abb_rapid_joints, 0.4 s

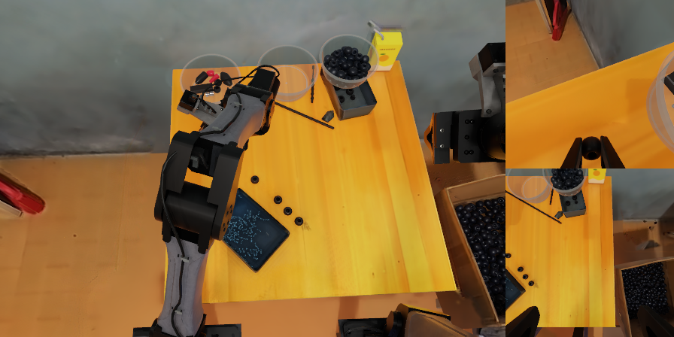R joints -14 76 99 -84 -7 -13, 274 -248 320, 50 0 -87, 0 -100 0, 92. L joints -20 128 94 -50 -45 -87, 452 169 46, 30 65 -70, 93 -38 4, 18. Camera 8 59 834, 40 0 -92, -4 -100 -2
T_ROB_R: MoveAbsJ [-14.1,75.6,99.5,-83.9,-6.5,-12.6], vmax, fine, tool0;
T_ROB_R: g_MoveTo 91.7;
T_ROB_L: MoveAbsJ [-19.6,127.9,93.6,-50.5,-45.0,-87.2], vmax, fine, tool0;
T_ROB_L: g_MoveTo 17.9;

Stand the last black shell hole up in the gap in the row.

T_ROB_R: g_MoveTo 92.0;
T_ROB_L: MoveAbsJ [-23.8,108.7,80.9,-51.5,-18.7,-80.8], vmax, fine, tool0;
T_ROB_L: g_MoveTo 12.5;
